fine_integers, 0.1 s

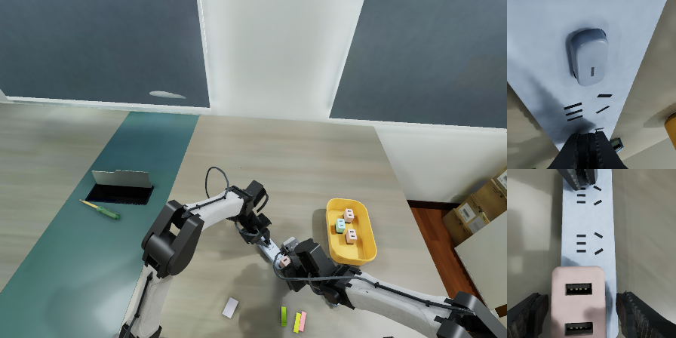R 244 -76 54, 47 40 -79, 65 -76 0, 44. L 325 -5 42, -19 -54 -82, 61 -72 33, 0. Camera -80 39 838, 69 2 -73, 7 -100 3
24356,-7559,5381,-26081,-9540,-8935,4361,32471,-464,4235,24921,7960,-4875,0

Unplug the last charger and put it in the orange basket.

24749,-7221,5603,-25864,-9497,-9227,4430,31997,1222,1822,25839,8541,-4779,0
